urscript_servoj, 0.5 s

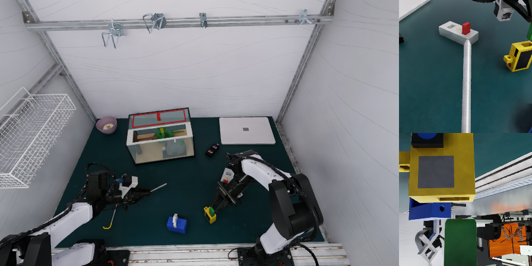R joints 16 92 56 -77 -51 64, 148 -125 119, -44 68 -59, -85 -53 3, 21. L joints -2 65 20 -1 68 42, 213 145 124, 24 -93 -26, -97 -25 0, 16. Camera -129 -75 856, 67 0 -74, -2 -100 -2
servoj([0.2866, 1.5973, 0.9828, -1.3372, -0.8879, 1.1182]) # right
rq_move(198) # right
servoj([-0.0277, 1.1430, 0.3445, -0.0122, 1.1905, 0.7321]) # left
rq_move(212) # left

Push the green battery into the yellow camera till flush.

servoj([0.2849, 1.6104, 0.9563, -1.2731, -0.8800, 1.1213]) # right
rq_move(226) # right
rq_move(255) # left
